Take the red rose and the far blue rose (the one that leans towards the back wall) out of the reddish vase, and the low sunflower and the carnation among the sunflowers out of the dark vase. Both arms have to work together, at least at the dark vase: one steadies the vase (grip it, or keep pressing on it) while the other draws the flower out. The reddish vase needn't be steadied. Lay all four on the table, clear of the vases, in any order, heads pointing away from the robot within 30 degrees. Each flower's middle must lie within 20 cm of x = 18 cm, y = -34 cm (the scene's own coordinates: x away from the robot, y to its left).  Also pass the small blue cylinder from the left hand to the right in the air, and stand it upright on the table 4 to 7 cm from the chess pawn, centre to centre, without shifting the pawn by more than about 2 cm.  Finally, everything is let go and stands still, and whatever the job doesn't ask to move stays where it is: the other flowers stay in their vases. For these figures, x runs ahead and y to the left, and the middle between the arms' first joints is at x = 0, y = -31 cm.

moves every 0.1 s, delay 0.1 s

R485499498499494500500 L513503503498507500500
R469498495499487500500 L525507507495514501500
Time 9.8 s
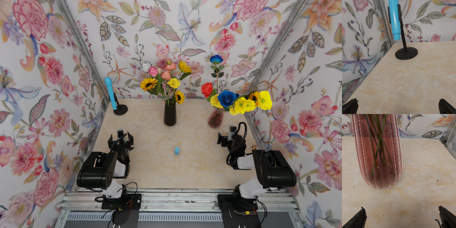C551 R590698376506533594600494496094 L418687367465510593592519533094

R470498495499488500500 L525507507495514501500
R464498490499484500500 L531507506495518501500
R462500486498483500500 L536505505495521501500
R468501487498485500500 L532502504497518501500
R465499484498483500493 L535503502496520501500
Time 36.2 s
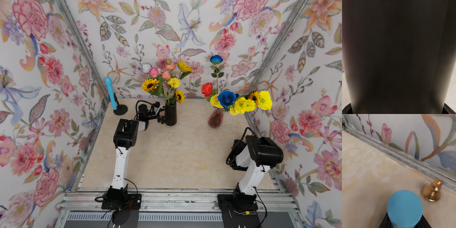C551 R625714362572536560564500423029 L496688412597501524524497403087

L504502502501498500495
R500501498499500500514 L504501502501498500495
R500501498499500500509 L503502501500499500505
R500501499500500500505 L502502500
L501502499
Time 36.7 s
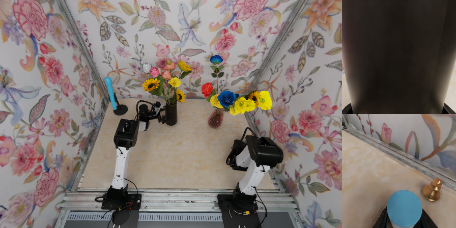C551 R625714362572536559564499423039 L497688413597500526526497404086

L501502499
hold
hold
R500501499499500500521
R500500500499500500521
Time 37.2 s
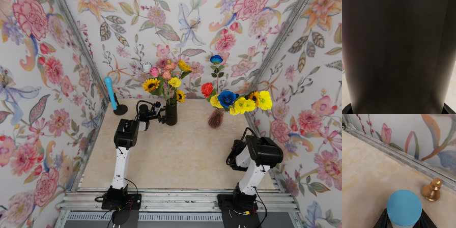C551 R625714362572536560564500423048 L497688413597500526526497404086

R500500500499500500511
hold
hold
hold
hold
hold
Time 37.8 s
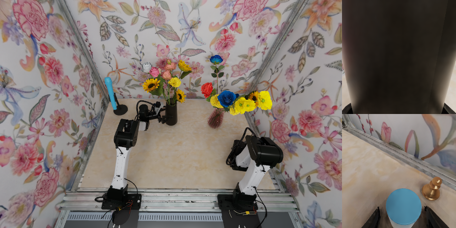C551 R625714362572537559564499423058 L497688413597500526526497404086

hold
R500498501
R500498501
hold
R500498501
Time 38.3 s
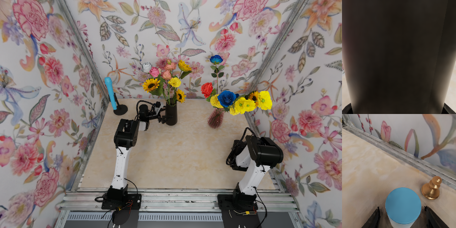C551 R625714361572537559564498423058 L497688413597500526526497404086

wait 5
R495486495
R488473490
R479463487501499499500
R472466484499498499500
R468484485494496498500
R467497487492494496500
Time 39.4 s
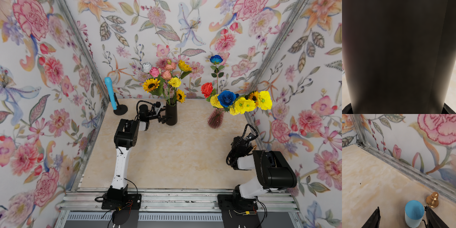C551 R617696362569529566568505427058 L497688413597500526526497404086

R466503491491493495500
R480507491492496496500
R479499494496496496495
R476494498498495495495
R467489501499492495500
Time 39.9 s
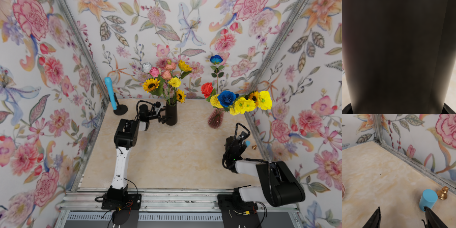C551 R603692362561528574577500436054 L497688413597500526526497404086

R477492501499494496500
R478488503500495496500
R474485505500494496500
R466481508500492496500
R476486506500494496500
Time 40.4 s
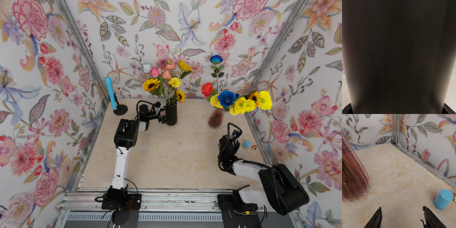C551 R589687364551525582585499447054 L497688413597500526526497404086

R478487505500495496495
R475487505499495496495
R466480509500492496495
R476484507500495497500
R472481508499494497495
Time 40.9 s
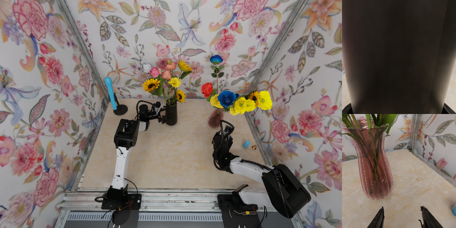C551 R578680367543522587590498456048 L497688413597500526526497403086

R463477511499492497500
R451467516499488497494
R448465518499487497500
R449470520497487496494
R448475521495486495500
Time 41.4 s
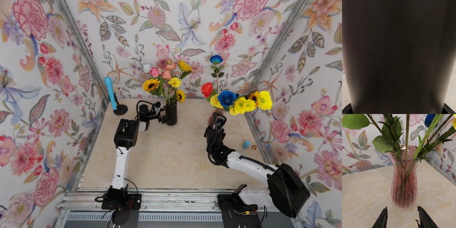C551 R562665373531518593595500468040 L497688412597500526526497403086

R447476523494485495495
R446475524494485495500
R445476526495484495494
R443479527495483495500
R448486525495484495495
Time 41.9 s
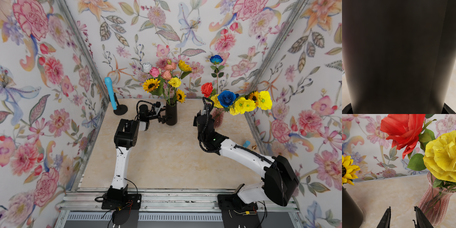C551 R542649383515518597599499485031 L497688412597500526526497403086

R453490523495485496500
R456493521496486496500
R468500514496489497500
R467501514497489497500
R464500516497488497500
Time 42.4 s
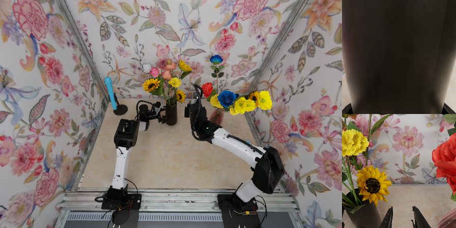C551 R527640392500519598600497500028 L497688412597500526526497403086

R459496520498487497500
R465500516498489498500
R469505513498490497500
R472508513498491497500
R473508513499491498500
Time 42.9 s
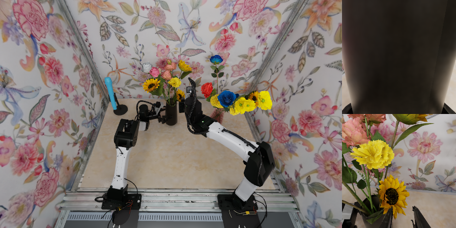C551 R517636398491518598599497510028 L497688412597500526526497403086

R476508512499492498500
R479508510499493498500
R482505510500495499500
R483506509500495499500
R484507509499496499500
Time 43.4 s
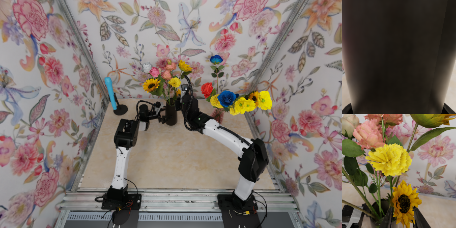C551 R511636401484518597598496517028 L497688412597500526526498403086

R484507509499496499500
R485506509500496499500
R488508507499496499500
R490509506499497499500
R492508505
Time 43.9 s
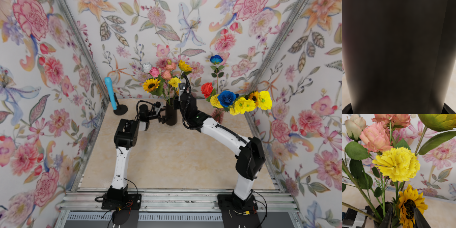C551 R508636403481518597598495520028 L497688412597500526526498403086

R492508504
R493509504
R493509505
R494507504
R496503503
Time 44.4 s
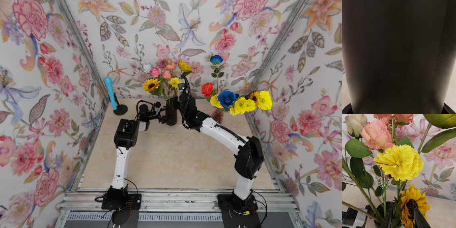C551 R507637404481519596598495521028 L497688412597500526526498403086

R498499501
R500496500
R500497500
R500498500
R500498500
R500498500
R501498500
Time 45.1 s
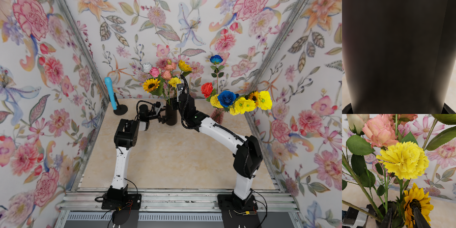C551 R506638404480519596597495522028 L497688412597500526526498403086

hold
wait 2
R498501510
R495503520
R493506527
R494513528
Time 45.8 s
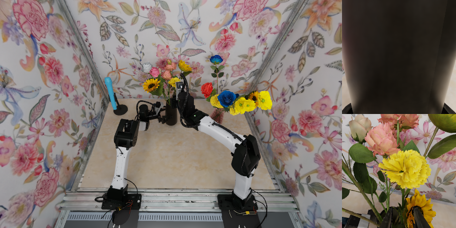C551 R504636407479517596598496522028 L497688412597500526526498403086

R497515523497500497500
R498512518497500497500
R498510514497500498500
R499511512497500498500
R500514511497500497500
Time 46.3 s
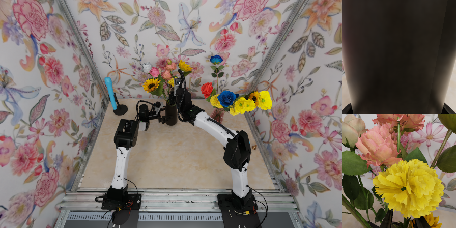C551 R502637415479515597598496521028 L497688412597500526526498403086

R501516508496500497500
R500515508496500497500
R500513509497500497500
R500513510497500497500
R501514509496500497500
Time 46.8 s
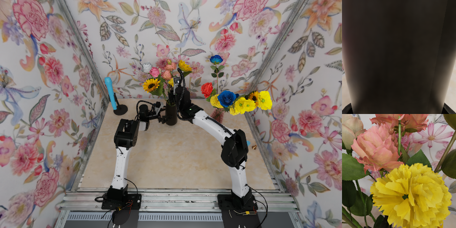C551 R501637418479515597598496522028 L497688412597500526526498403086

R501515506496500497495
R502514504496500497495
R502513503496500498494
R502513503496500498494
R502513503497500498494
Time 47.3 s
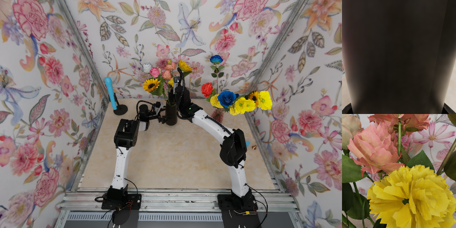C551 R501638419479516596597496522020 L497688412597500526526498403086

R502512502497500498494
R501509501498500498494
R500506500498500499495
R500505500499500499495
R500505500499500499495
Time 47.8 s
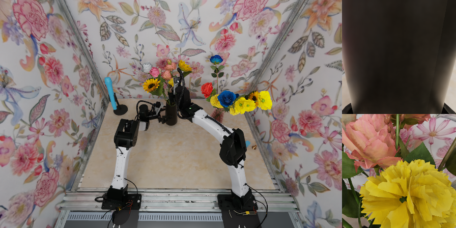C551 R502640420479518596597495522008 L497688412597500526526498403086

R499504500499500499495
R499504500
R499504500
R499504500
R499504500499500499507
R499504500
R499504500
R499504500
R499504499
R499503499
R500504500
R500503500
R500503500
R500503500
R500503500
R500503500
R500503500
R500494500500500501500
R500485499502500501500
R501469498504499503500
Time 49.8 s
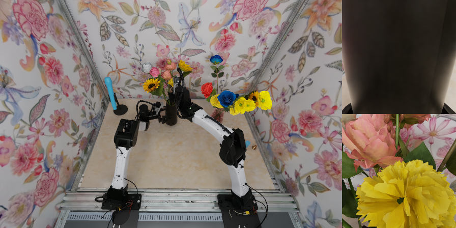C551 R502640420479519596597494522004 L497688412597500526526498403086

R502453497506499505500
R505433494510499508500
R507415491513498510500
R508426491512499510500
R512422488513498510500
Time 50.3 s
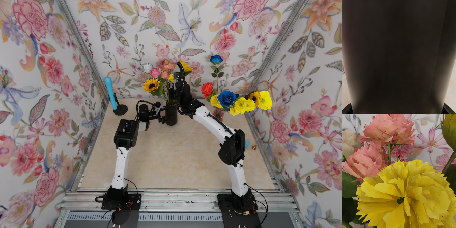C551 R502630420478517596597495523004 L497688412597500526526498403086

R515420486513498511500
R515428487512498510500
R520415482514498512500
R517432484512499510500
R523420479513498511500
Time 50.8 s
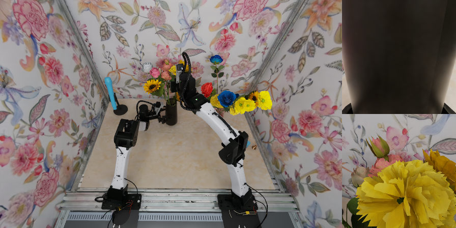C551 R503617418475512596597498525004 L497688412597500526526498403086

R520426480513499511500
R519431481513499511500
R524423477514498512500
R522429478513498511500
R522431478513499511500
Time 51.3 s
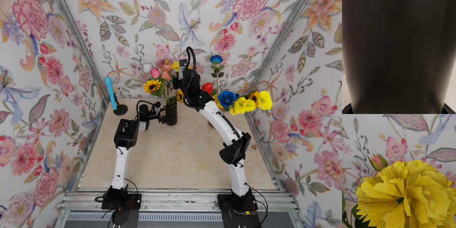C551 R506610417473510596596499527004 L497688412597500526526498403086

R527418473515499513500
R524423474514499512500
R522428476514499512500
R526425473514499513500
R523434475512499512500
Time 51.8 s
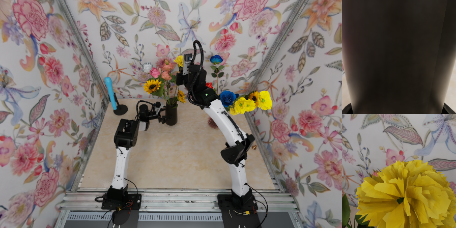C551 R509602415471506596596501529004 L497688412597500526526498403086

R528425472513498513500
R526429473513499512500
R523435475513499511500
R519441471509498512500
R517443466506496514500
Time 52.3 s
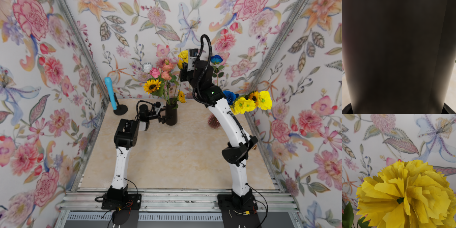C551 R513594413470502595595504530004 L497688412597500526526498403086

R508455464501495516500
R496473465496495517500
R490485469494495516500
R485493469492495515500
R485497468491495515500
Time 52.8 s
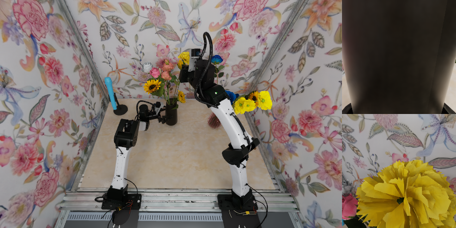C551 R510595407466509593593516533004 L497688412597500526526498403086

R488496467491496515500
R489496464491496515500
R489496462491496516500
R487499461489495517500
R488502460489495516500
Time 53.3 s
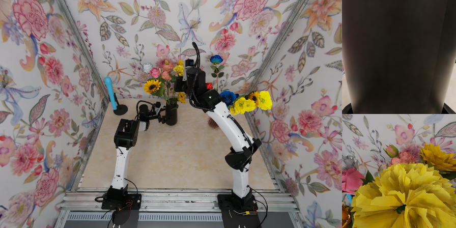C551 R504610400463527589592527530004 L497688412597500526526498403086

R488507460488494516500
R487514458486494515500
R486503465490493514500
R486508464489492513500
R486518462487491512500
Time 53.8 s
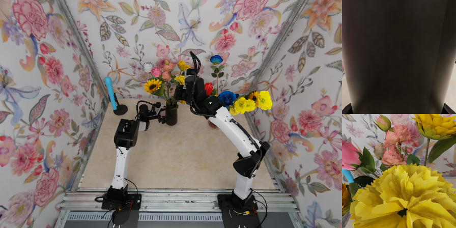C551 R505618394463534586590535524005 L497688412597500525525499403086

R486531457483489511500
R483524461485489510507 L499501501
R481531461483487509500 L499501502
R481543459480486507500 L499502502497499500500
R483556456477485506500 L499502502497499500500
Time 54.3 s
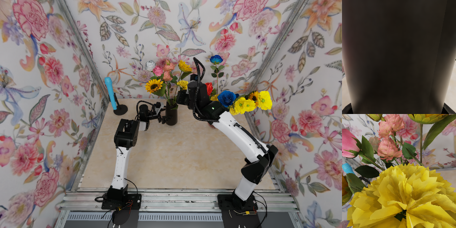C551 R507623388460536584587545522006 L497688412597500525525500403086

R484551461479486504500 L499501502
R487555464478487504500 L499501501
R494542473483491506507
R499524480489494510500
R499501486496497511500
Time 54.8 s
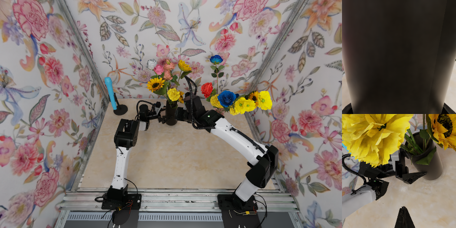C551 R503654375451563560586548518000 L497688412597500526526498403086

R500500500500500500507
R500500500500500500500
R500496502
R500492502503500502500
R499485502505500504500
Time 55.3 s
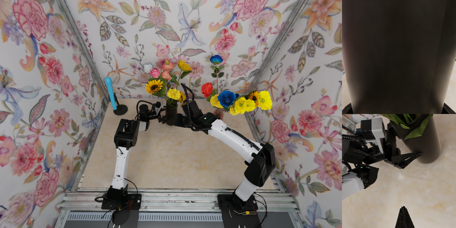C551 R504662373453570554587547515000 L497688412597500526526498403086

R498483503506500505500
R498482503506500505500
R498482503506500505500
R497480504506500505500
R498480503506500505500
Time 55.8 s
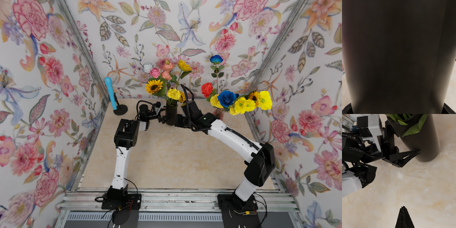C551 R504662373453571553587547515000 L497688412597500526526498403086

R499482502505500504500
R500485501504500503500
R500492501
hold
R500502501
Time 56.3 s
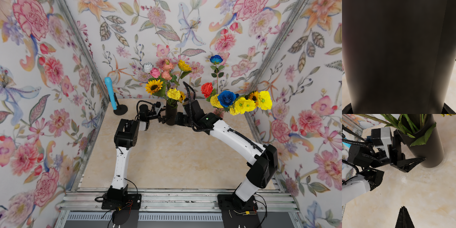C551 R504657374451566557585549517000 L497688412597500526526498403086

R500503500
R500503500
R499500504506504498527
R497497507513507497527
R497494510519510496516
R496488511523511496500
R497480514526512497500
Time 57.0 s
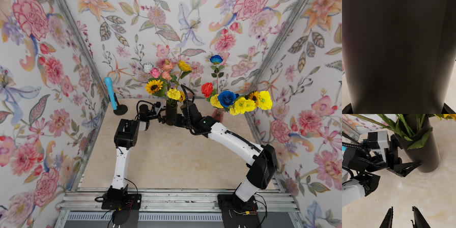C551 R503660375456562565588544517027 L497688412597500526526498403086

R499476517527514498500
R500475518528514498500
R500475517527515498500
R501477516527515497500
R500479516527515497500
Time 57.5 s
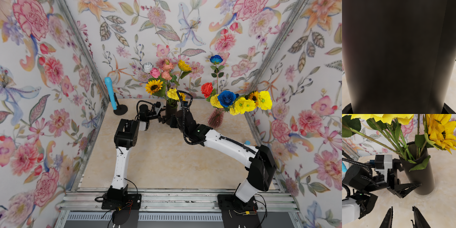C551 R501655379467541585592534519027 L497688412597500526526498403086

R499485516526515496500
R498490516525515496500
R498491515525515496505
R498489513525514496505
R498486511525514497500
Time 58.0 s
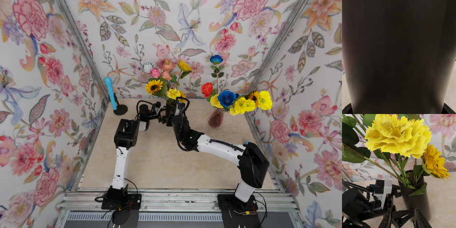C551 R500650384482514597596524514031 L497688412597500526526498403086

R498485509525514497500
R498486508525514497500
R498487507525513497500
R498485506525513498500
R498479506525513499500
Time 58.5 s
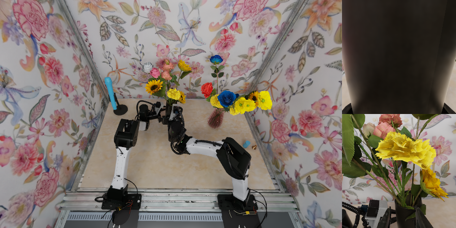C551 R498648389496486599599513506032 L497688412597500526526498403086

R500478502519509501500
R502482498512506501500
R503488496506503501500
R500494498503502501500
hold
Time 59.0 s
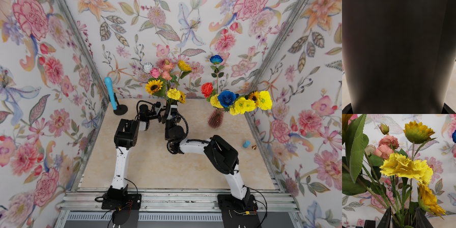C551 R498643390505468595599512499032 L497688412597500526526498403086

R497502501
R496505501
R496507502
R496508501
R497505500
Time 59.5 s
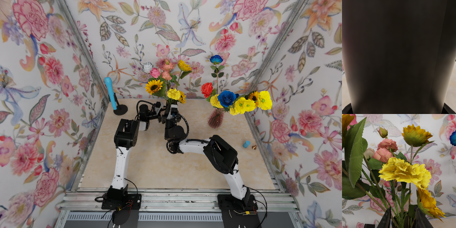C551 R499642390506467594599513498032 L497688412597500526526498403086

R498502500
hold
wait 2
R498503511499499499500
R498505521498499498500
R498505528497499498500
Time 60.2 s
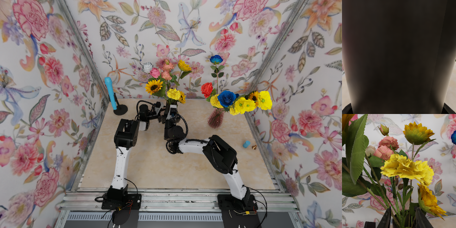C551 R497643391506468594599512498032 L497688412597500526526498403086

R499506530497498498500
R501505527498498498500
R499502522499497498500
R498501517499497499500
R497499514
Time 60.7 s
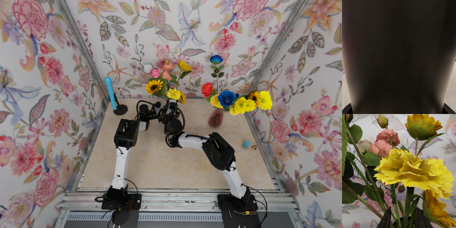C551 R497644400505470595599510498032 L497688412597500526526498403086

R499499513
R500499513
R501500513
R501500513
R501500511
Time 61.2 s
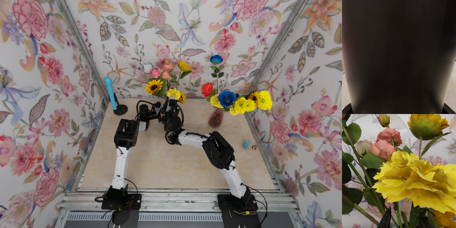C551 R497642404505470595599510498032 L497688412597500526526498403086

R501501508500499500495
R501501505500499500495
R501501504500499500494
R501500504501499500494
R501499504501499501494
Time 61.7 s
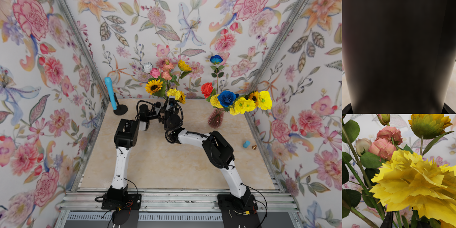C551 R497643405504471596600510498025 L497688412597500526526498403086

R501499503501499501494
R502500502501499501494
R501499501500499500494
R500500500500499500494
R500500499500500500495
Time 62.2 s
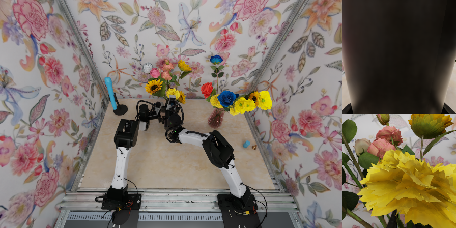C551 R497643406503470595599510500014 L497688412597500526526498403086

R500500499500500500495
R501500499500500500495
R501500499500500500495
hold
hold
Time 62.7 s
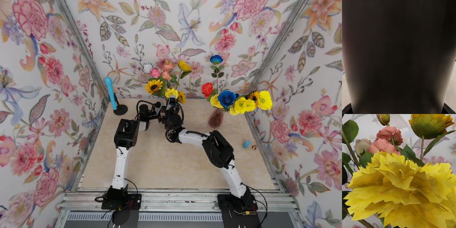C551 R497642406503470595599510500003 L497688412597500526526498403086

hold
hold
R501500499500500500507
hold
hold
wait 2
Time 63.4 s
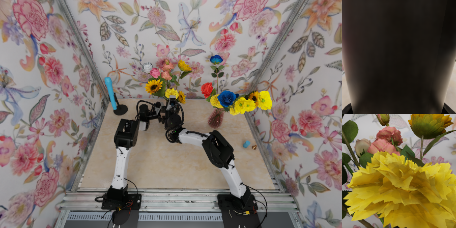C551 R497643406503470595599511500003 L497688412597500526526498403086

R501491498
R503483496
R505468493
R507454490499500501500
R511436487
R514425485500501503500
R515419485500501504500
